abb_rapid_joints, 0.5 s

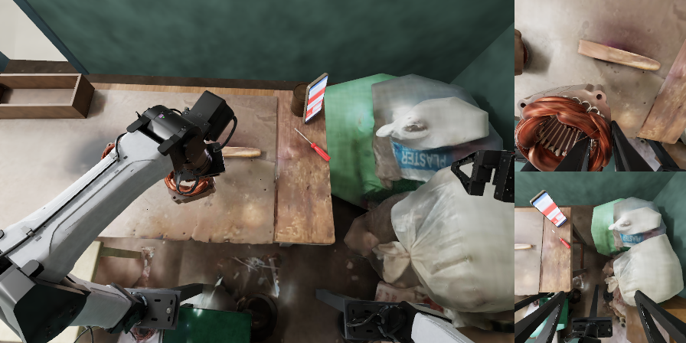R joints -13 76 99 -83 -6 -11, 275 -356 314, 52 0 -86, -2 -100 0, 95. L joints -30 101 89 -70 -7 -45, 318 149 141, 17 5 -98, 26 -97 0, 28. Camera 105 15 702, 36 2 -93, 5 -100 0
T_ROB_R: MoveAbsJ [-13.2,75.6,98.7,-82.8,-6.3,-10.8], vmax, fine, tool0;
T_ROB_R: g_MoveTo 94.6;
T_ROB_L: MoveAbsJ [-30.4,101.0,88.9,-70.3,-7.3,-45.1], vmax, fine, tool0;
T_ROB_L: g_MoveTo 28.2;

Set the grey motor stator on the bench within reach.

T_ROB_L: MoveAbsJ [-46.7,105.5,93.0,-66.0,-14.7,-57.0], vmax, fine, tool0;
T_ROB_L: g_MoveTo 0.0;
